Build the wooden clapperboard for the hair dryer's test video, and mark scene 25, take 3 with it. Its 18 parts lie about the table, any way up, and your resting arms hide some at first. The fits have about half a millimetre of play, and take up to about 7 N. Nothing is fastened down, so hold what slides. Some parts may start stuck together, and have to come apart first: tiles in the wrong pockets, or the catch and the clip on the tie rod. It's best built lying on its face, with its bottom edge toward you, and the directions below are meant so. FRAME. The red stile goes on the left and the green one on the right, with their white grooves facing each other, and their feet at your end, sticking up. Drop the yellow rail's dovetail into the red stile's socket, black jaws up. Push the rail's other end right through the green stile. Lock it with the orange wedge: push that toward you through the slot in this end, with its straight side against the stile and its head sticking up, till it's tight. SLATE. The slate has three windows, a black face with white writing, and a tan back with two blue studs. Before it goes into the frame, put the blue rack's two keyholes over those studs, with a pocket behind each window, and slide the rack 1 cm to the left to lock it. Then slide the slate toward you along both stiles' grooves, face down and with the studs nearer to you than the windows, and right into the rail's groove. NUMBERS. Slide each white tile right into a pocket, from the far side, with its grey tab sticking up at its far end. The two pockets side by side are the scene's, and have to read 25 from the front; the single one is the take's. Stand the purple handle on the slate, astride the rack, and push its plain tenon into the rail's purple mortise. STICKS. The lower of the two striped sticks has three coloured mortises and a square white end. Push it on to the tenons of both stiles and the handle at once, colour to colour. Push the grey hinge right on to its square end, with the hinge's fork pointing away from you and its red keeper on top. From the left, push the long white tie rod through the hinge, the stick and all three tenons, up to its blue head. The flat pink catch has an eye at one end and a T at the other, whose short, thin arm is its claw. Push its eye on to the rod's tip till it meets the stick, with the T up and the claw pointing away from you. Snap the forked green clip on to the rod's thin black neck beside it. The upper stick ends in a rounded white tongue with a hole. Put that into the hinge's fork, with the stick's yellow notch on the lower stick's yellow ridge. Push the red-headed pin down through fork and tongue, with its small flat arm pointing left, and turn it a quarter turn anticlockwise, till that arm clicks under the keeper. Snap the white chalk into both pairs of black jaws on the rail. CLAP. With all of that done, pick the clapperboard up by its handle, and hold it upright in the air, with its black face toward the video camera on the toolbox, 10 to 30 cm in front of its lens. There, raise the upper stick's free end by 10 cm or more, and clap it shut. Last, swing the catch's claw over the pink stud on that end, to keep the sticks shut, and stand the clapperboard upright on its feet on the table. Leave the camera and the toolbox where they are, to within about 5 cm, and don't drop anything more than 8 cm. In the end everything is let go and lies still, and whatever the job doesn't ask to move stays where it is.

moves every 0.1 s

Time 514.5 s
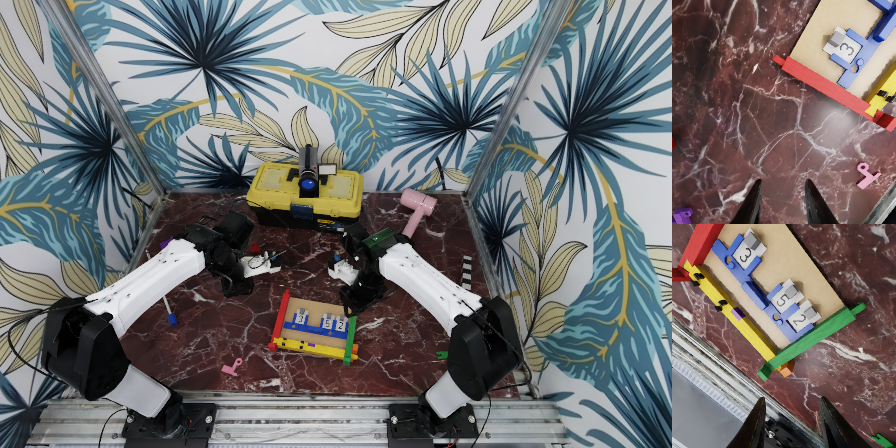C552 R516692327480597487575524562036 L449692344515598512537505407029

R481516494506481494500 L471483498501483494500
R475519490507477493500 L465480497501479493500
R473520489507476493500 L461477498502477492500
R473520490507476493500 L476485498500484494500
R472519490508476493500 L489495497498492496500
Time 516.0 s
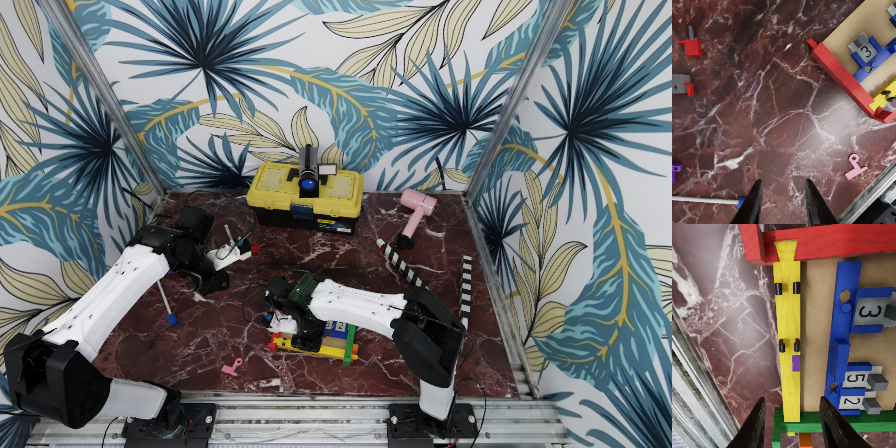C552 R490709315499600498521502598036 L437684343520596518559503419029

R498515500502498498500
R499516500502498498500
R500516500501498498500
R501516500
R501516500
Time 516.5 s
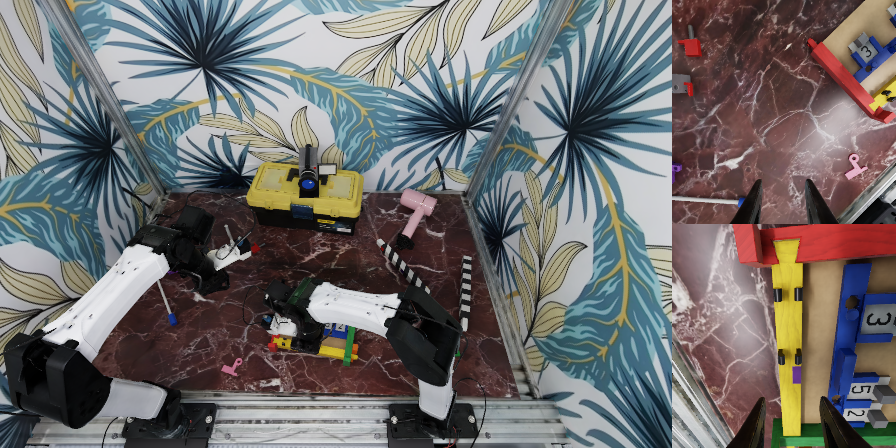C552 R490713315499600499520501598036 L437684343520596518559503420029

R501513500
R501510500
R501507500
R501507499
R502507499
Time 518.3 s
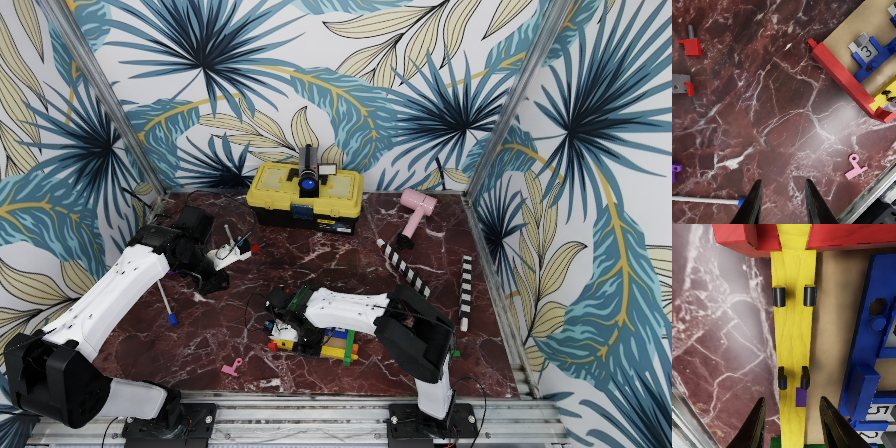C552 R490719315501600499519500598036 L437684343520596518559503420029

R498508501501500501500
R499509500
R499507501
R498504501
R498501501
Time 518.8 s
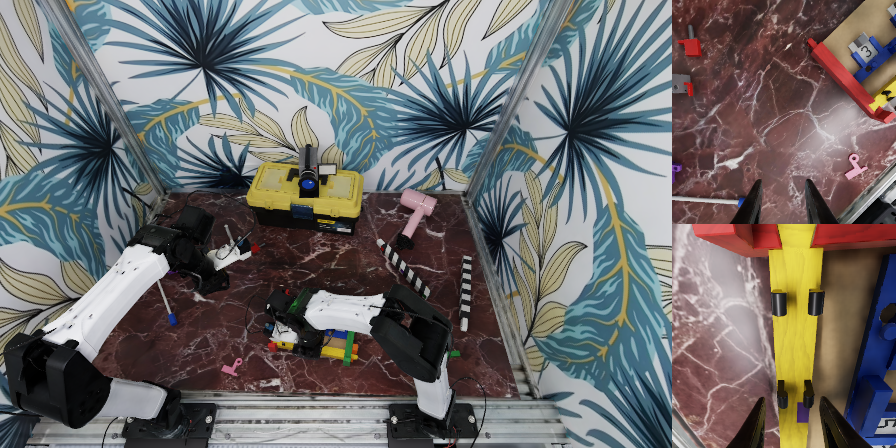C552 R490722315501600500519500598036 L437684343520596518559503420029

hold
hold
R500500500500500500473
R500500500500500500473
R500501500500500500486
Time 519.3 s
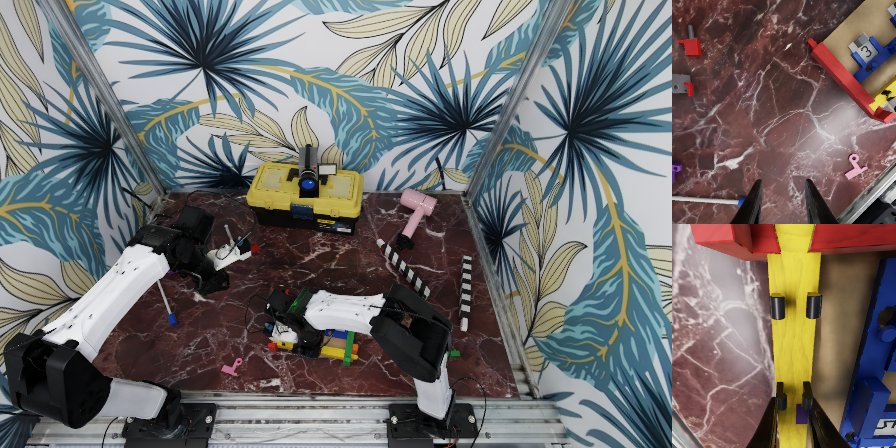C552 R490722315500600500519500598019 L437684343520596518559503420029

R500501500500500500490
R500501500500500500490
R500500500500500500490
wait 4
R500499500
R501498500
R501498504500497500490
R501497508500494500490
R501497512500492500490
R501497514500490500490
R500497514500491500490
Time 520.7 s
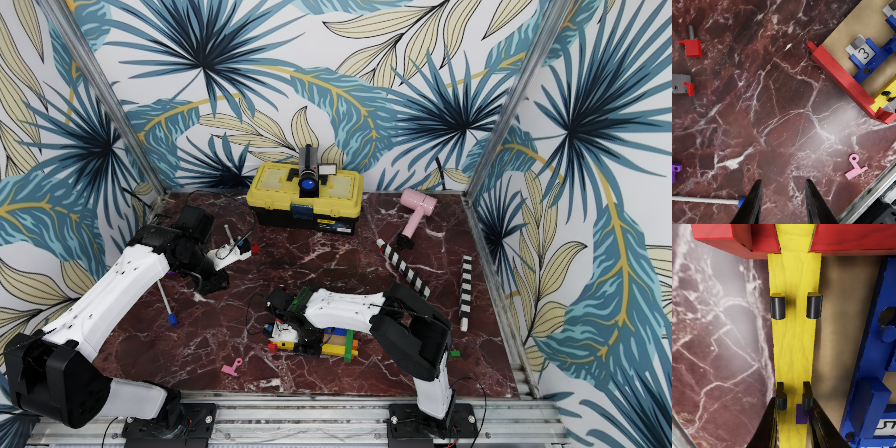C552 R490722316500600500511500599019 L437684343520596518559503420029

R500497514500492500490
R500497515500493500490
R500497515500493500490
R500498513500495500490
R500499510
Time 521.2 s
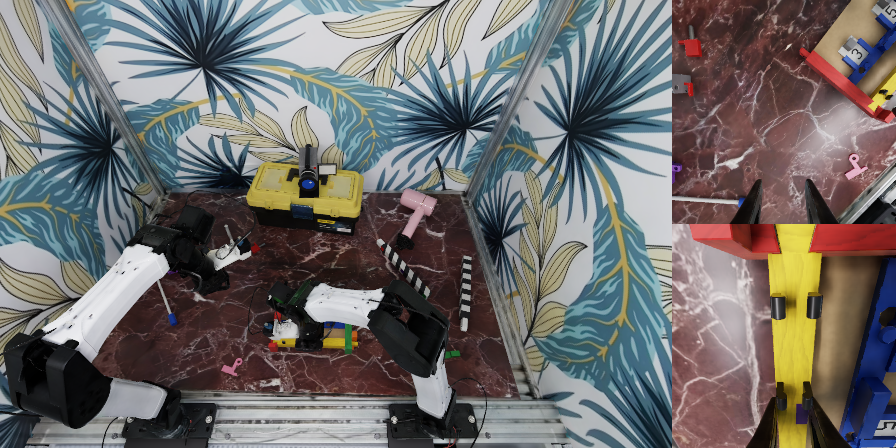C552 R490722319500600500503500600019 L437684343520596518559503420029

R500499508
R500499507
R500499507
R500499507
R500499506
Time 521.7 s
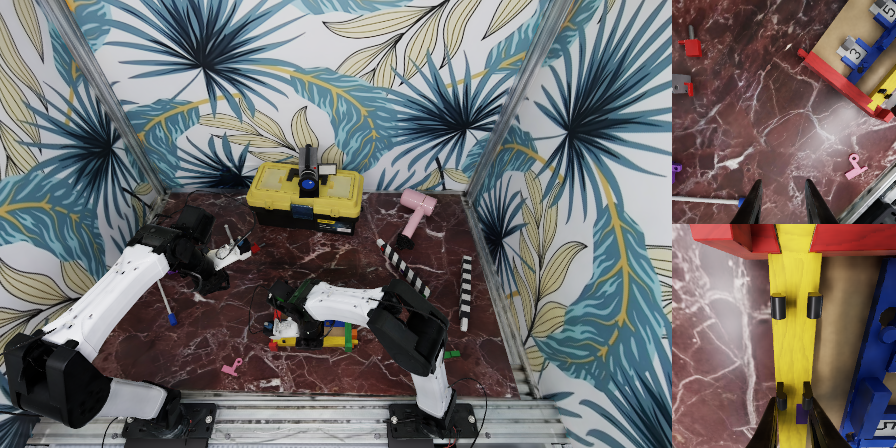C552 R490722320500600500501500600019 L437684343520596518559503420029

R500499505
R500499502
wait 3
R500499500500500500490
hold
hold
R500499499500500500539
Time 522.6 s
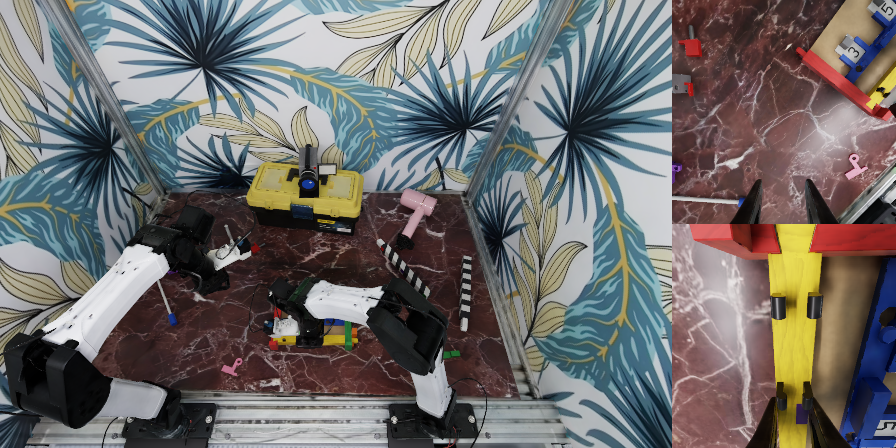C552 R490722321500600500501500600025 L437684343520596518559503420029

R500498499500500500539
R500497499500500500526
R499495498
R499491498
R500487497
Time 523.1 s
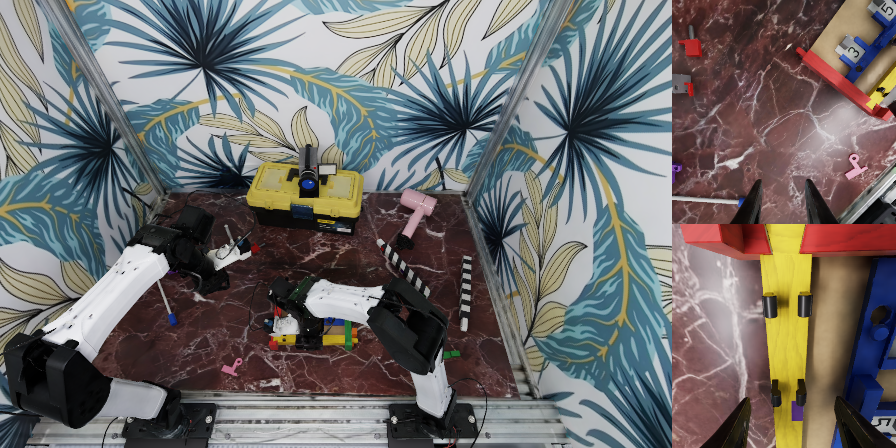C552 R490721321501600500502500600057 L437684343520596518559503420029

R501480497
R501475496
R501469496
R501465496
R502470496
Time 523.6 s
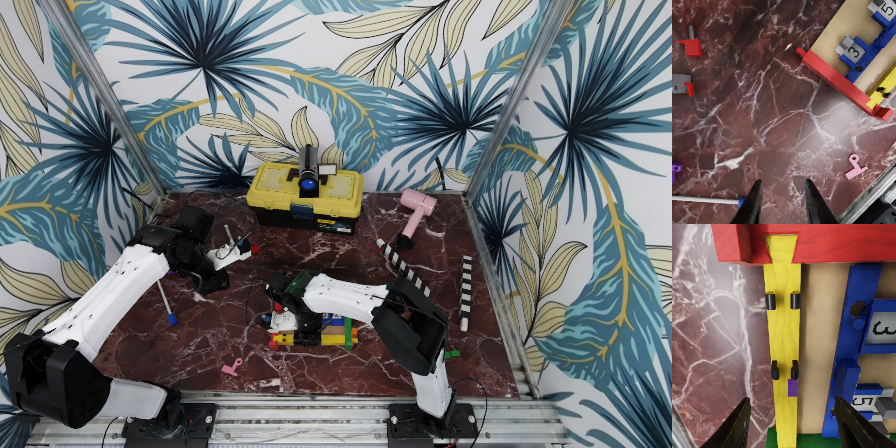C552 R489715322502600499502501600057 L437684343520596518559503420029

R503478496
R504486495
R503489495
R501489496
R501489496
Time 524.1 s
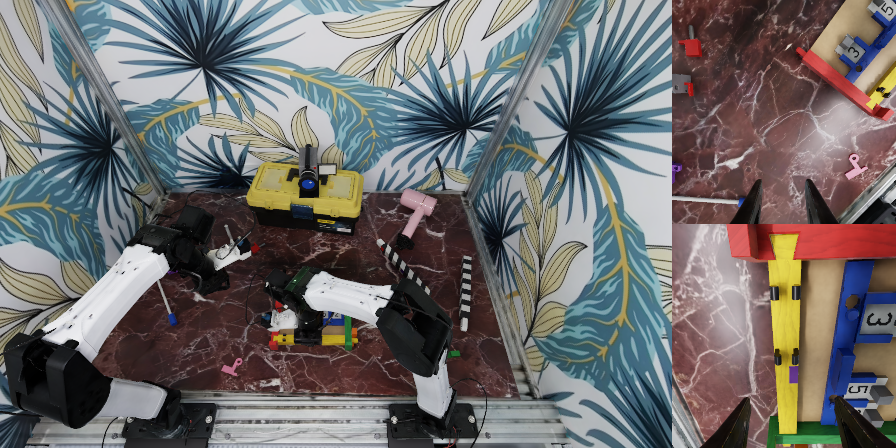C552 R490712321502600499502501600057 L437684343520596518559503420029

R501490498
R501493498
R501498498
R501502498
R501503499
R501503499
R501503499
R501503499
R501503499
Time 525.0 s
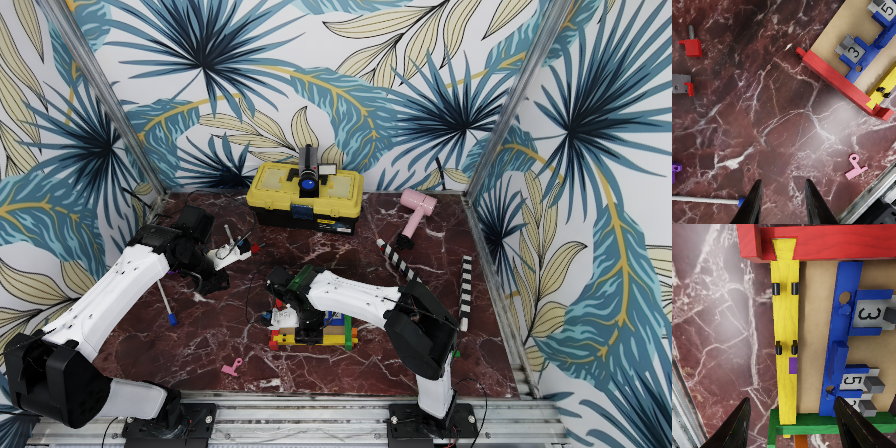C552 R490710321501600500502500600057 L437684343520596518559503420029

R500502500
hold
hold
hold
L491505507498492500521
L483509514496484501521
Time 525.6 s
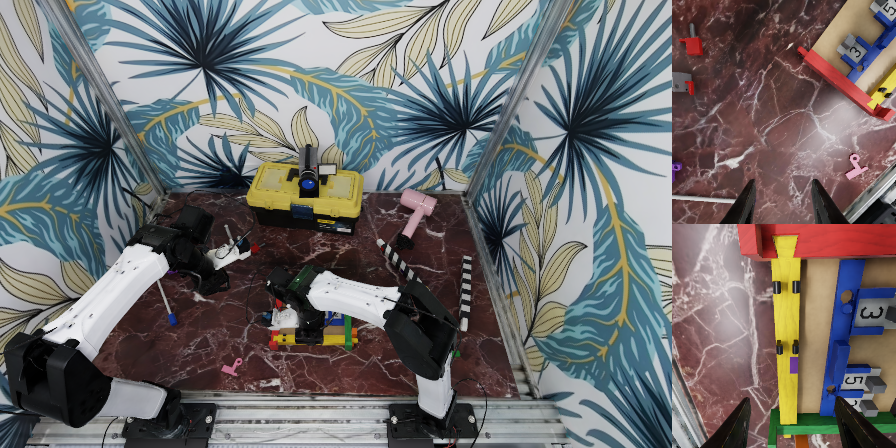C552 R491710321501600500502500600057 L435685344519597517562502421044

L476513520495477501511
L475514523495475501500
L474513524495473500500
L474512526496473500500
L472512527496473500500
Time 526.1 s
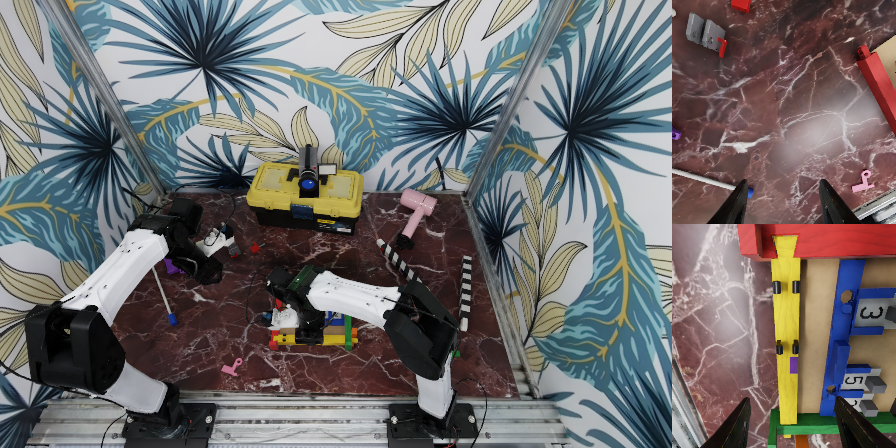C552 R491710321501600500502500600057 L424691352512598514583497445050

L472513527496473500500
L470513527496472501500
L468513527496472501500
L467513527496472501500
L465513526496472501500
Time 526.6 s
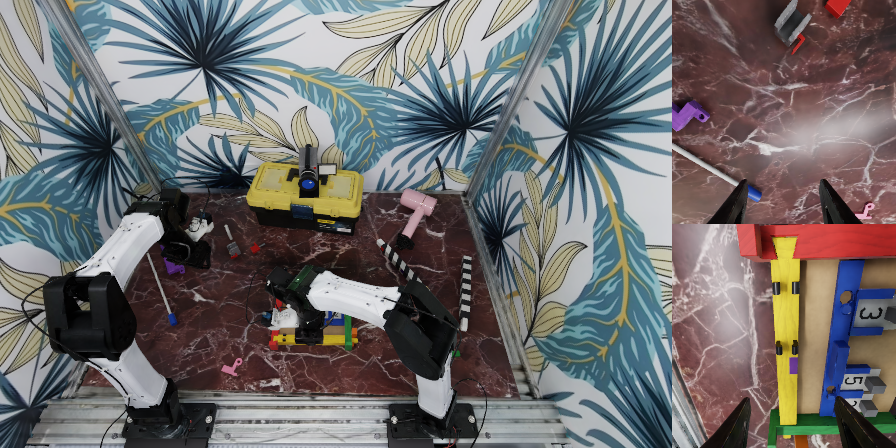C552 R491710321501600500502500600057 L411696363507599511597496476050

L476510517497480501500
L476510515496481500500
L473510515495480500500
L476509513496483500500
L472513511495481501500
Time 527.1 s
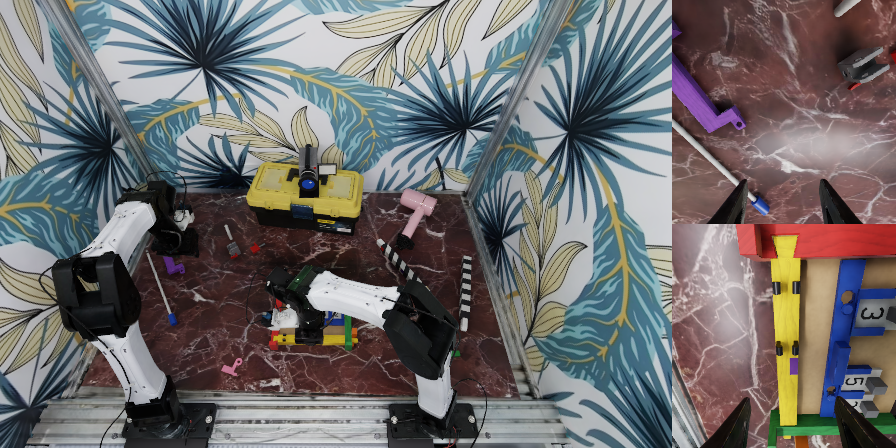C552 R491710321501600500502500600057 L400699372504599510600496501050

L472513510494480500500
L476510511495483500500
L471512510494481500500
L469513507493480501500
L473511506494482501500
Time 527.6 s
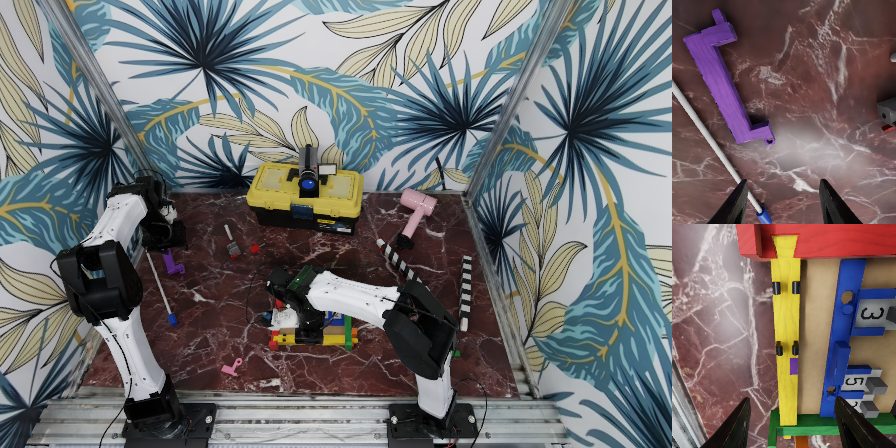C552 R491710321501600500502500600057 L389703379502600508597496523050

L469513505493481501500
L469513504493481500500
L470513505493482500500
L478519500493486500500
L487523495493490500500
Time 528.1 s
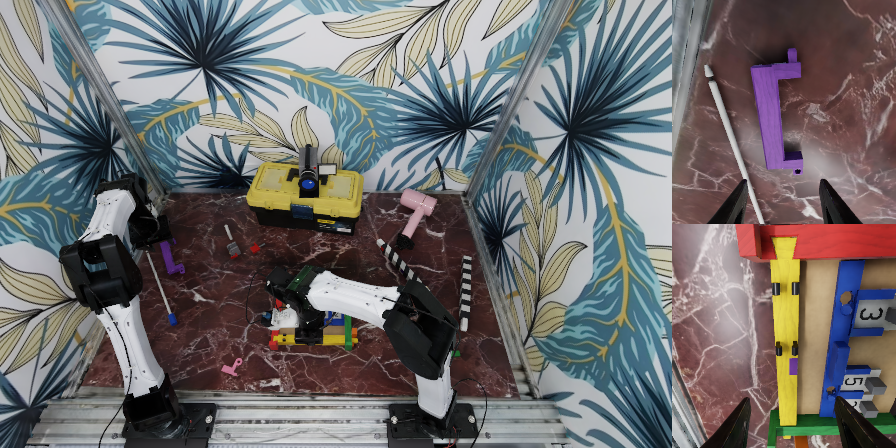C552 R490710321501600500502500600057 L377707384500600505590498543050

L494523494494493500500
L497520496496495500500
L497519496496496500500
L498520495497497500500
L499522494496498500500
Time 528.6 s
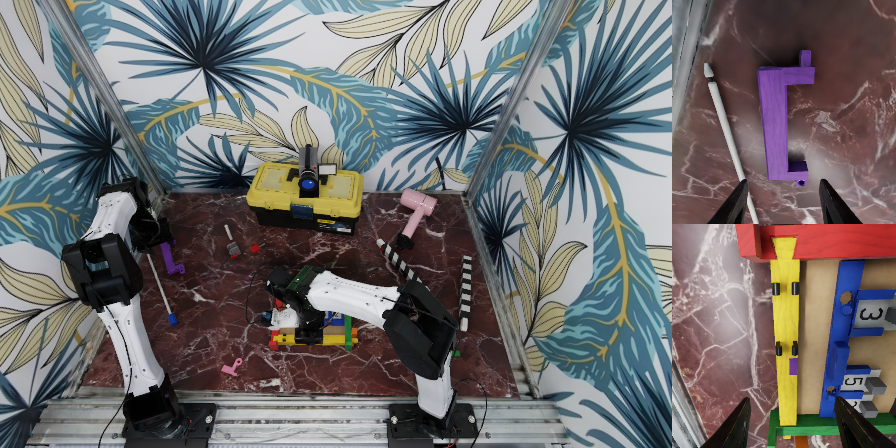C552 R490710321501600500502500600057 L376711384501600503589498546050

L500522493496498500500
L499521495497498500500
L499521495497498500500
L499519494496498500500
L500516494496499500500
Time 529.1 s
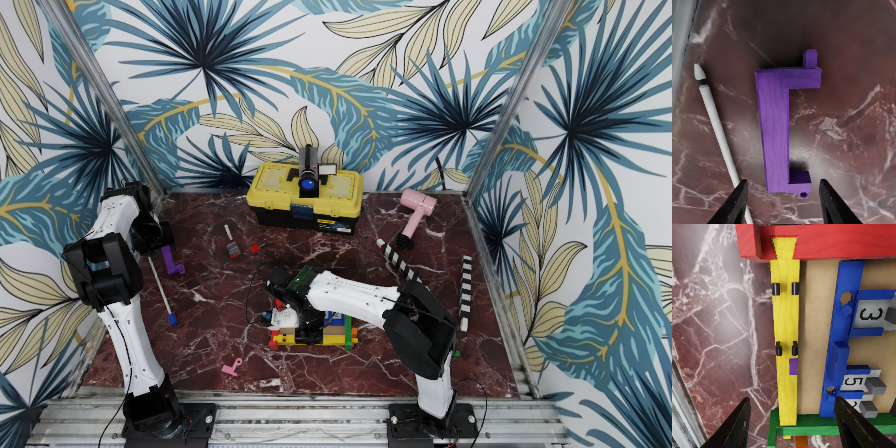C552 R490710321501600500502500600057 L376714384501600503588498547050

L500514494496499500500
L500512493496499500500
L500512493496499500500
L500512493496499500500
L500511493496499500500
L500507495
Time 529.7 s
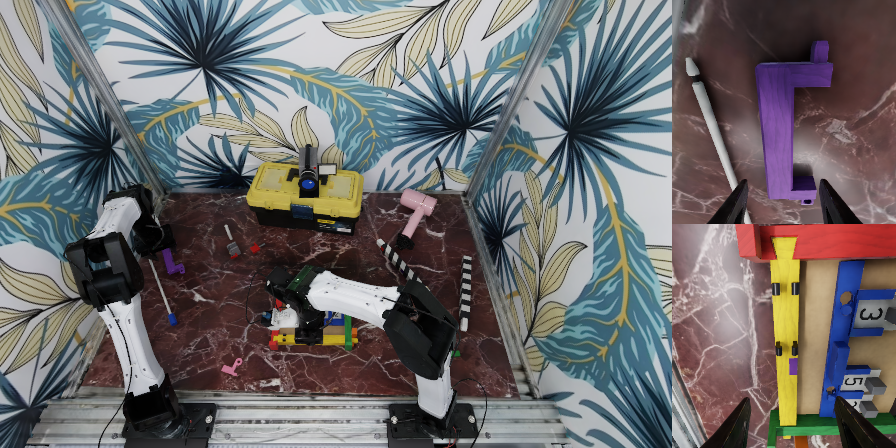C552 R490710321501600500502500600057 L376717383501600500588499547050

L500503498
hold
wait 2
L500505500
L500510500
L500513499
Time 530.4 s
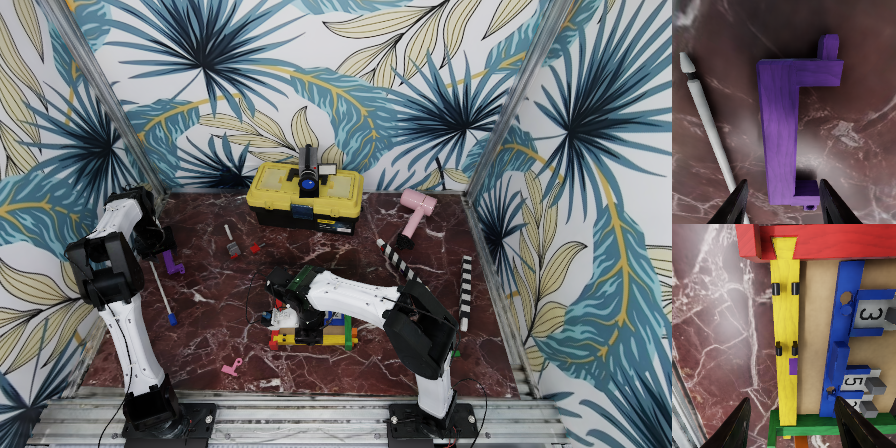C552 R490710321501600500502500600057 L376719382500600499588500548050

L500510500
L499509502
L499508503
L499509502
L499511501501499500500
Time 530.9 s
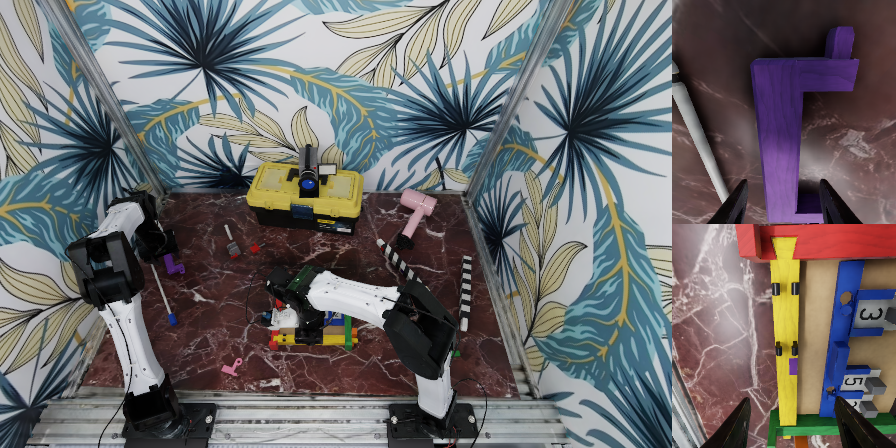C552 R490710321501600500502500600057 L376723382500600499588500548050

L499511501
L499508502
L499504502
L499501503
hold
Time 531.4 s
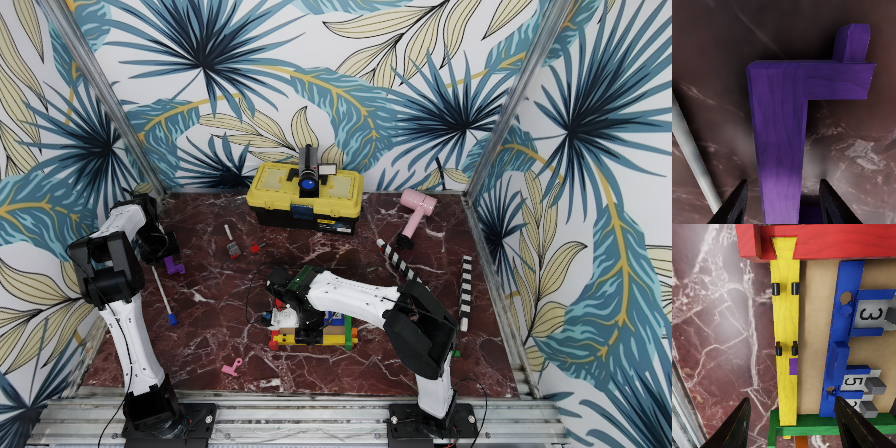C552 R490710321501600500502500600057 L376725382500600499588500548050

hold
L499500501500500500462
L499500501500500500462
L499500501500500500480
L500500501500500500490
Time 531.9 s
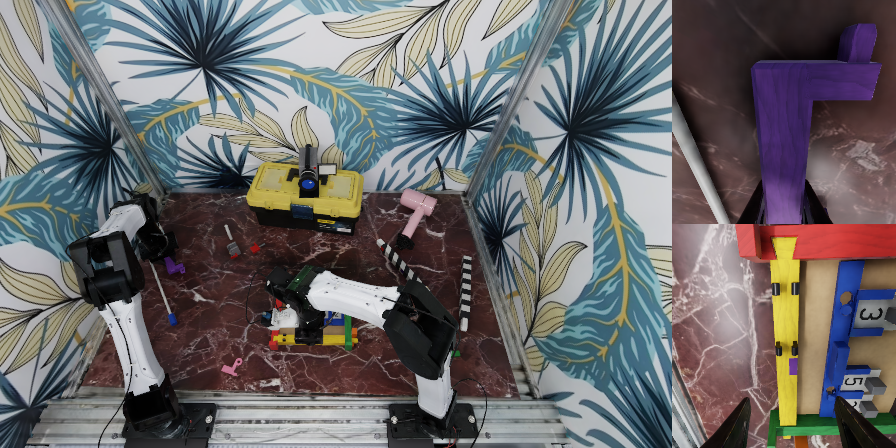C552 R490710321501600500502500600057 L375725382500600500587500548024

L500500501500500500490
L500500501501500500490
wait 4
L502485500501501500490
L504471499501502500490
L517466498505509499490
L529462497510516499490
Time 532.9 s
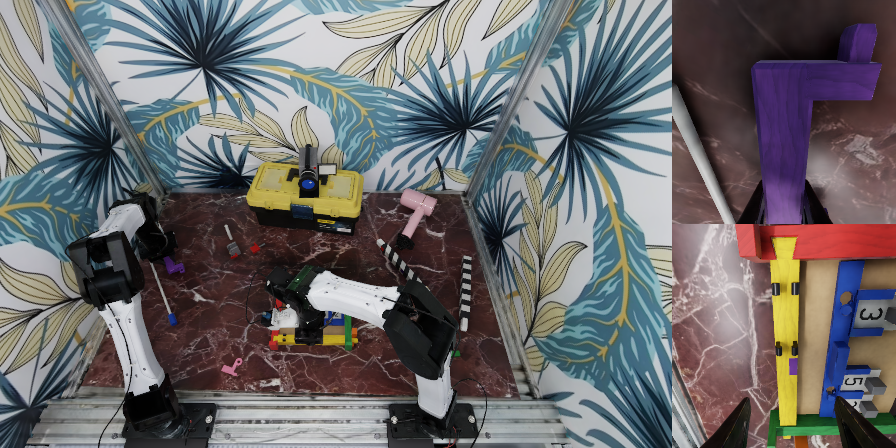C552 R490710321501600500502500600057 L376723380501600499588500547024

L540463496514522499490
L545464500517526499490
L546467506520527498490
L543471507521527498490
L541473505521527498490
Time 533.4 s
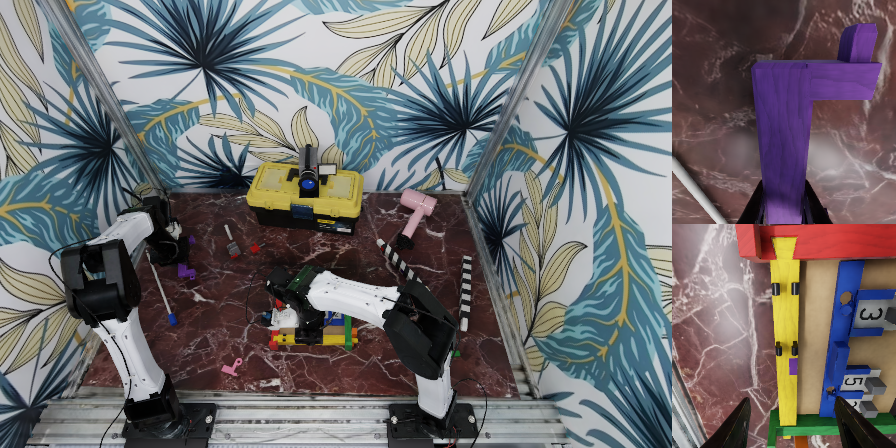C552 R490710321501600500502500600057 L392717375505599511597493521024

L540472506521527499490
L540471506522527499490
L541470507522528499490
L540471505522528499490
L540471505522528499490
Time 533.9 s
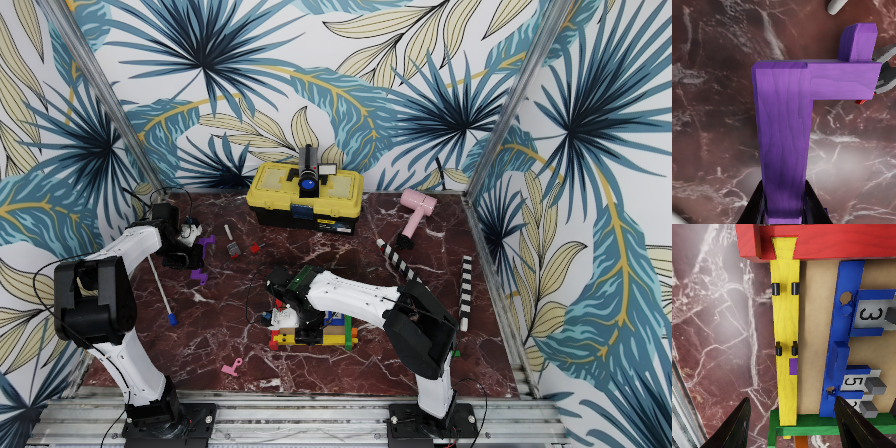C552 R490710321501600500502500600057 L405713372512596525599490490024

L540472504523528499490
L540471504523528499490
L540471504523527499490
L540470504524527499490
L539470504524527500490
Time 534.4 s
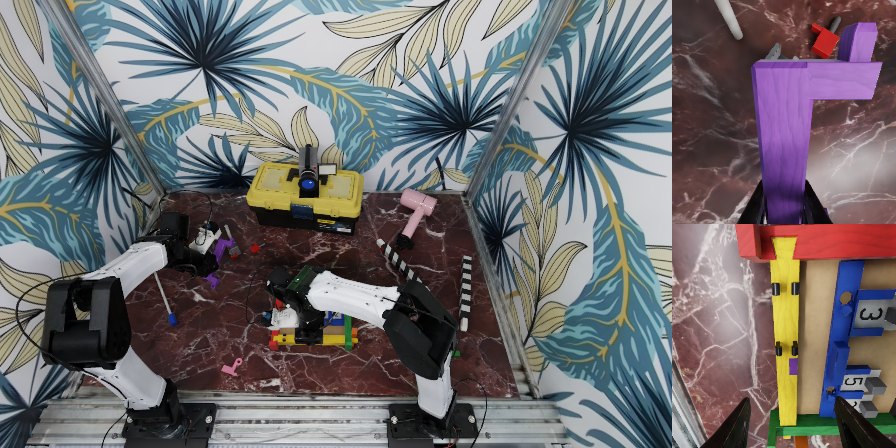C552 R490710321501600500502500600057 L418709369522590537592494461024

L539470503524527500490
L539469503524527500490
L540470502525528499490
L539470502525527499490
L539469502525527499490
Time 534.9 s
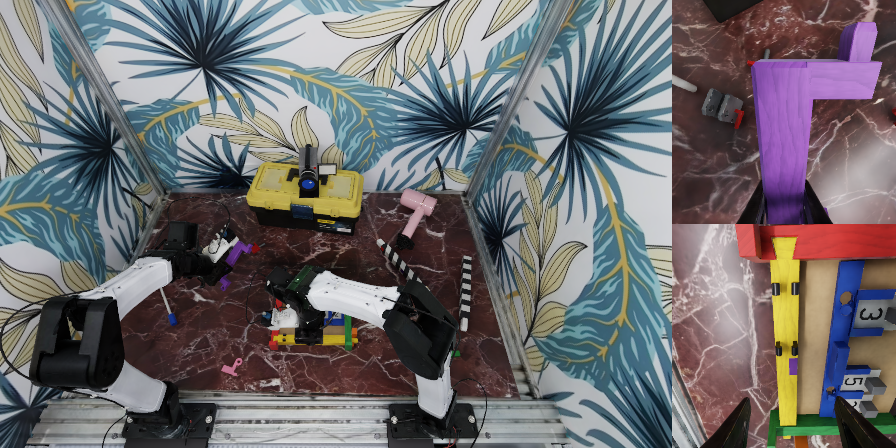C552 R490710321501600500502500600057 L430705366533583545577504436024

L540468502526527499490
L541467501526527499490
L541468500527527499490
L540467500527527499490
R513494505500505502500 L537468500526525499490
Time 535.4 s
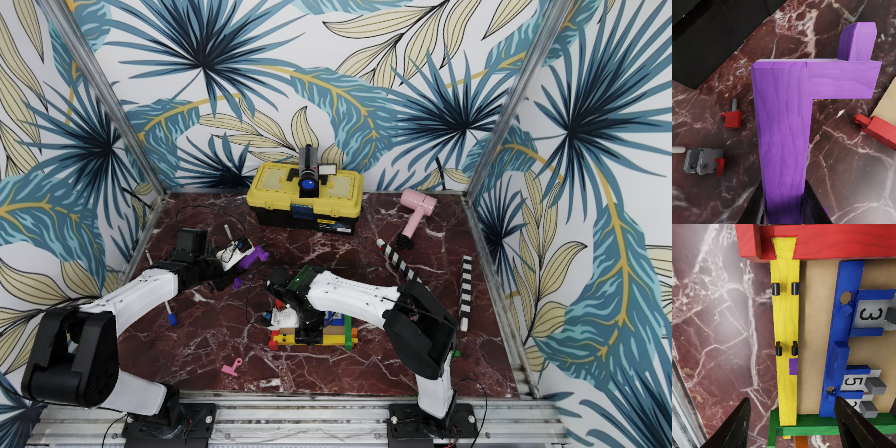C552 R490710321501600500502500600057 L442702364546573550556520420024

R526488510500510503500 L535468501525523499490
R535484512500513505500 L532469501523520498490
R539477513501515507500 L531469500522520498490
R537474509501515509500 L531469498522520497490
R534477506501513508500 L531470498522519497490
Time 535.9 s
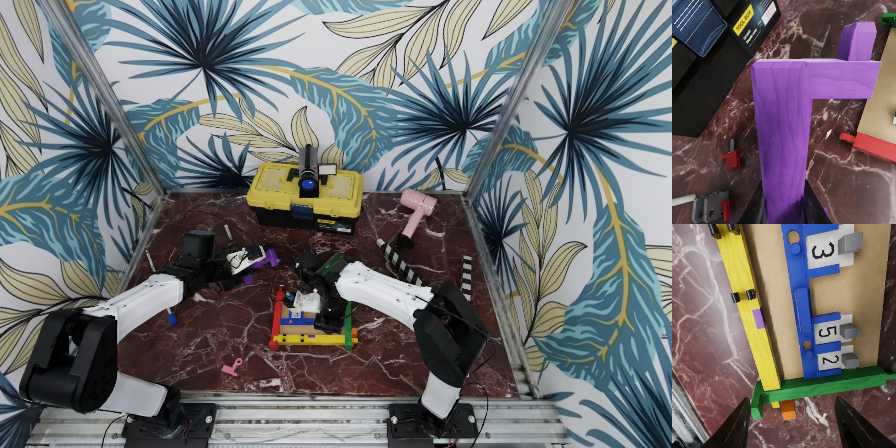C552 R504705328496600503519498598057 L450699364556565551539534414024

R535479504500514508500 L532470496522519497490
R536480503500515507500 L533469496523520497490
R534482501499514507500 L531469496522519497490
R534480500500514507500 L532469496523519497490
R535480499500515508500 L533470495523520497490
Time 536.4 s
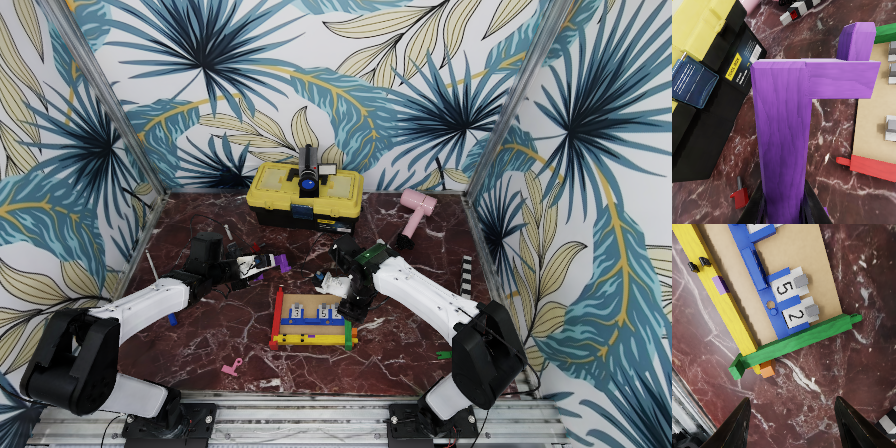C552 R518697332489599507539497592057 L459695362565557550523548416024

R530483497500513507500 L530472494521518497490
R530481497501514507500 L531473494522518497490
R531480498501515507500 L533475493522519497490
R526484496500512507500 L530477493520517497490
R528482497501514507500 L532478492521518497490
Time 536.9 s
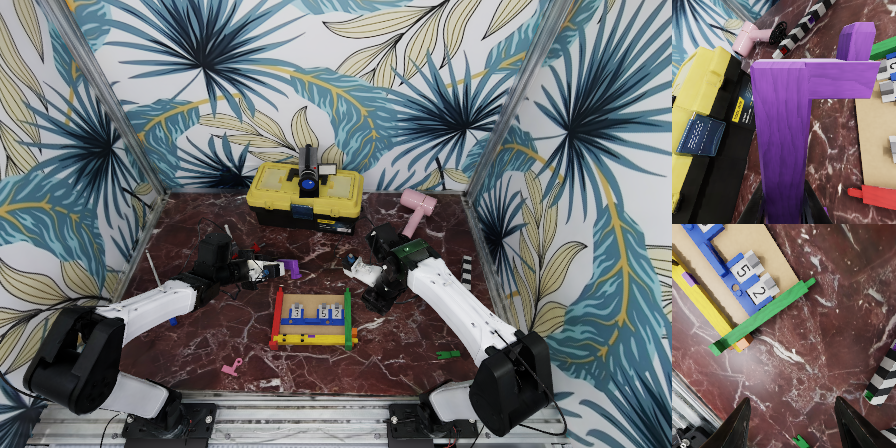C552 R532689335485598514558497582057 L468691361574548548509563423024

R529481497502515507500 L533477491522519496490
R522484497502512507500 L529479491519517496490
R503477497499514506474 L531478490520518496490
R481472496495515506474 L532476490522518496490
R475473498494514506486 L530477490520517496490
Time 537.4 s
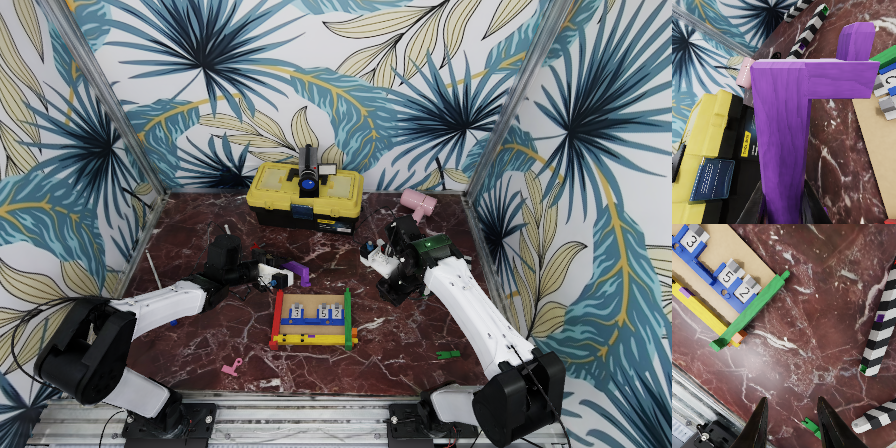C552 R536681336483597517571500570032 L478690359581541541497575433024

R472475498493518505500 L532474489522518495490
R472478495490522504500 L535471489524519494490
R478484494491518503500 L530472491521516494490
R476484495492521502500 L533469490523517494490
R474485494491524501500 L535465490526518493490
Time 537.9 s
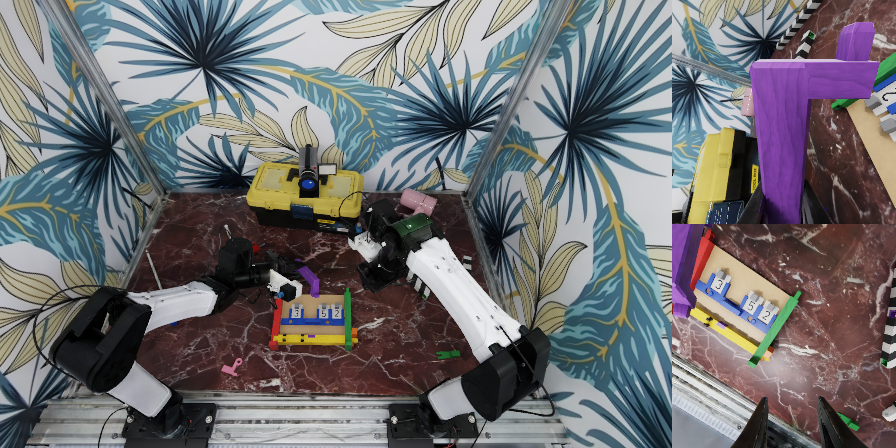C552 R525673336482598512584508553032 L487689355588534533488584447024

R478488495493518501500 L531466492523515493490
R478491496494519501500 L531468490522515493490
R482494495494520500500 L528468490522515493490
R477493496494519500500 L529468490522515493490
R485495498496514500500 L523471491518512493490
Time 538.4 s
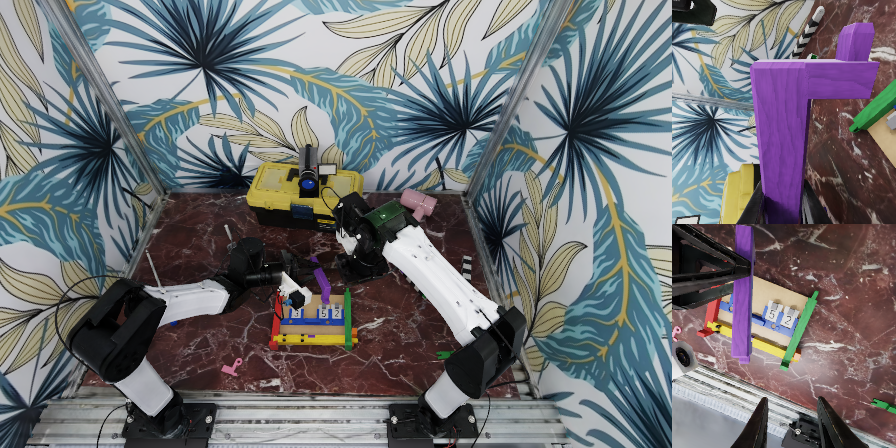C552 R514669336483598509593513534032 L496686353593526525484592464024

R489498498497513500500 L520472492516511493490
R491498496498511499500 L518474492515510493490
R488498497498510499500 L519474492515510494490
R488498498499509499500 L518474491514509494490
R491499499499508499500 L516475492513509494490
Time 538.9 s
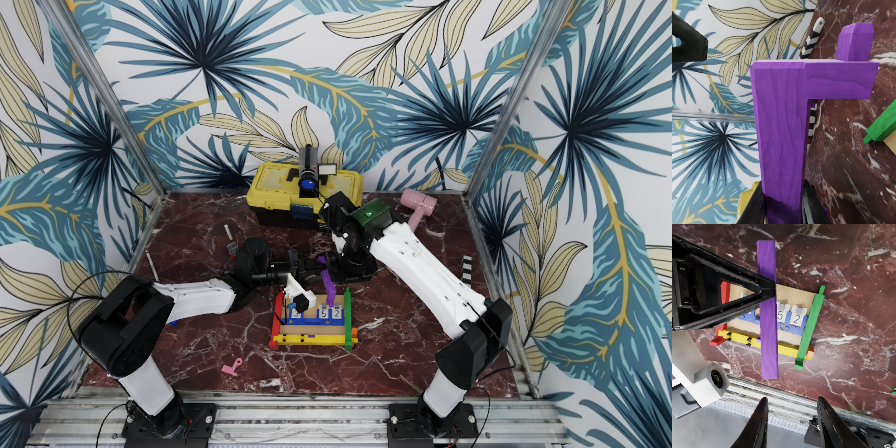C552 R510669335485599507597513522032 L500684351595522521484595473024

R492499499499507499500 L515475493513508494490
R492498499499507500500 L515477493512508494490
R492498499499507500500 L515477492512508494490
R494499499500505500500 L513477492511507495490
R497499499500503499500 L510478493510506495490
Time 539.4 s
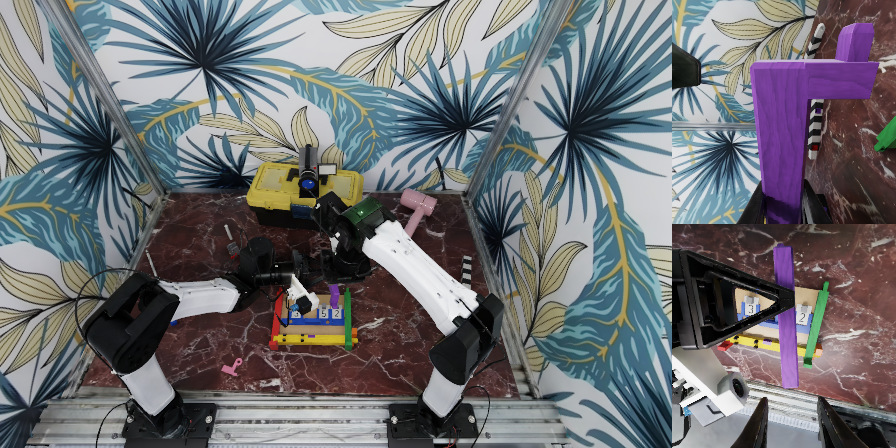C552 R507669335485599506598514515032 L503683351596520518484596479024

L508478494508505495490
L507479495508505495490
L507479495507505495490
L507479495507505495490
L506481496506504496490
